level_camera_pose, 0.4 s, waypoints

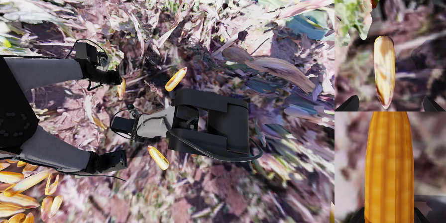R -110 596 85, -21 95 24, 87 7 48, 50. L -253 544 317, 12 92 38, 99 -14 4, 75. Camera 715, 7 96 26, 100 -7 0
R472649271479595524587507548050 L437636329512592538599486504075

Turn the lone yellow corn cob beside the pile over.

R477651272486595528587499549035 L436642326509594532599488506074
